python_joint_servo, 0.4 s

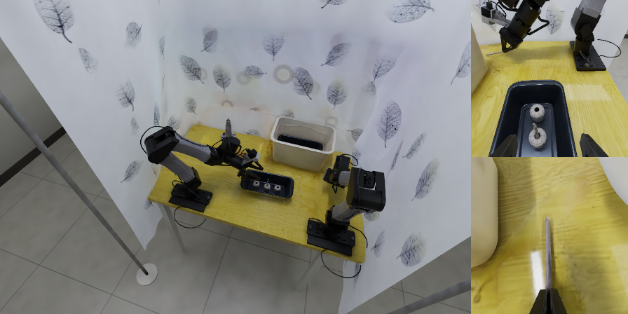R joints 3 72 21 2 6 12, 298 -324 38, 66 -6 -75, -16 -98 -7, 6. L joints -50 63 20 19 38 15, 125 31 145, 0 -94 -34, -100 0 0, 59. Camera -570 -74 998, 65 21 -73, 31 -95 0
right.servo_j([0.055, 1.254, 0.371, 0.040, 0.103, 0.209])
right.gripper.move(0.006)
left.servo_j([-0.869, 1.106, 0.346, 0.339, 0.658, 0.269])
left.gripper.move(0.059)

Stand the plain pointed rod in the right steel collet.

right.servo_j([0.143, 1.141, 0.573, -0.475, 0.142, 0.467])
right.gripper.move(0.000)
left.gripper.move(0.060)
